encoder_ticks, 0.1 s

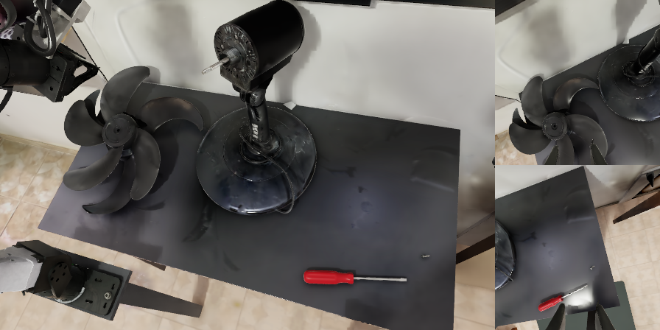R joints -14 83 85 -73 -4 5, 301 -367 324, 33 1 -94, -29 -95 -11, 23. L joints -8 70 81 -60 0 18, 317 267 393, 65 -9 -75, -36 -91 -20, 23. Camera 31 -144 781, 39 24 -89, 27 -95 -14
1893,2993,3010,1213,1998,2106,23,1960,2848,2967,1368,2051,2253,23

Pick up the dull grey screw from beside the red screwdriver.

1890,3019,2937,1271,2013,2234,22,1866,2803,2873,1485,1994,2312,23
